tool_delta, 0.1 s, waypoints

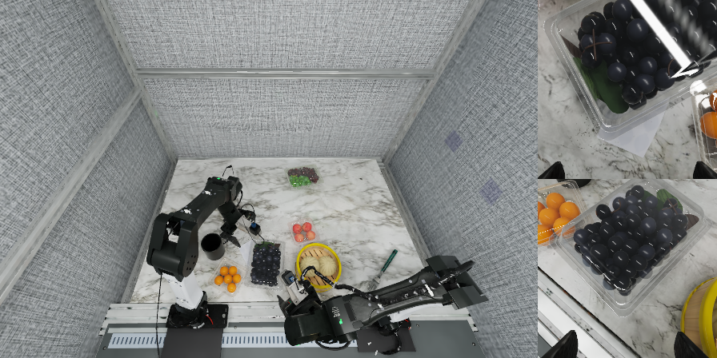R 64 771 167, -45 67 59, 79 -1 61, 67. L -85 777 359, 38 88 -28, -56 -2 -83, 87. Camera 889, 0 77 63, 100 0 0

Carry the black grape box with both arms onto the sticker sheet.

R500501500500500499501 L501500497501499500501
